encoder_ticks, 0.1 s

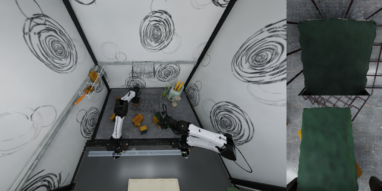R joints 58 51 35 -40 20 26, 175 -135 127, 57 25 -78, 44 -90 3, 92. L joints -19 132 111 -59 -3 -12, 462 148 47, 18 -1 -98, -14 -99 -1, 53. Camera -129 65 889, 64 -1 -77, -2 -100 0
2708,2632,2444,1595,2279,2340,92,1827,3555,3307,1380,2016,1913,53

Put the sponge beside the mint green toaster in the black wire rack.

2700,2646,2433,1657,2257,2326,92,1826,3570,3298,1402,2020,1912,19
